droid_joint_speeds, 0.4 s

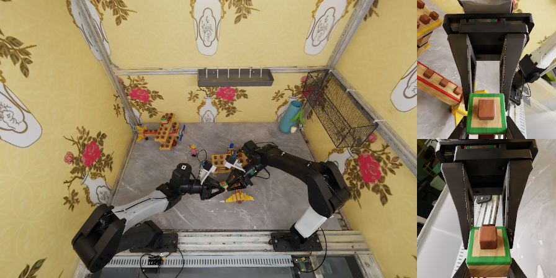R joints 30 97 67 -56 -68 -50, 184 -18 185, -45 81 -38, 81 19 -55, 30. L joints -38 67 25 20 46 -17, 177 17 187, 7 -96 -26, -82 -20 53, 31. Camera -141 58 882, 65 1 -76, 0 -100 -2

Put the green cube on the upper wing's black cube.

[0.00, 0.01, 0.01, 0.01, -0.01, 0.00, 1.00, 0.02, 0.01, 0.01, 0.02, 0.01, 0.01, 0.47]
